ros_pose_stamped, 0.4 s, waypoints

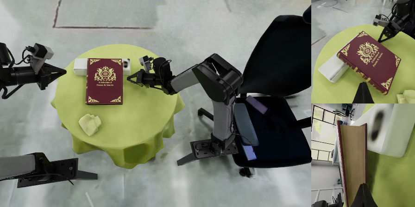R 373 1 57, 35 88 -33, 20 -42 -89, 0. L 336 252 189, 42 -77 -48, -87 -49 2, 0. Camera -87 1 719, 42 -15 -90, -15 -98 9
right_pose: {position: {x: 0.3734, y: 0.0007, z: 0.0571}, orientation: {x: -0.816, y: 0.014, z: -0.205, w: 0.540}}
right_gripper: {position: 0.0000}
left_pose: {position: {x: 0.3360, y: 0.2523, z: 0.1892}, orientation: {x: 0.746, y: -0.428, z: 0.435, w: 0.265}}
left_gripper: {position: 0.0000}

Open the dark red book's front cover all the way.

right_pose: {position: {x: 0.3741, y: 0.0347, z: 0.0643}, orientation: {x: -0.814, y: 0.011, z: -0.206, w: 0.544}}
left_pose: {position: {x: 0.3363, y: 0.2523, z: 0.1894}, orientation: {x: 0.746, y: -0.428, z: 0.436, w: 0.265}}
